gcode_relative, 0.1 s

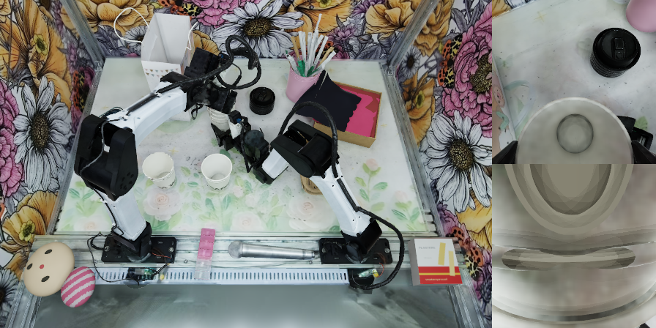R 421 84 49, 80 60 -3, 60 -80 0, 73. L 427 89 165, 56 -28 -78, -45 -89 0, 88. Camera -183 24 889, 46 -2 -89, 0 -100 2

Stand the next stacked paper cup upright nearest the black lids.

T1 G91 G1 X0.0 Y0.0 Z0.0 A0.0 B0.0 C0.0 S70.4
T2 G91 G1 X-0.5 Y0.2 Z11.0 A0.1 B0.1 C0.0 S85.6
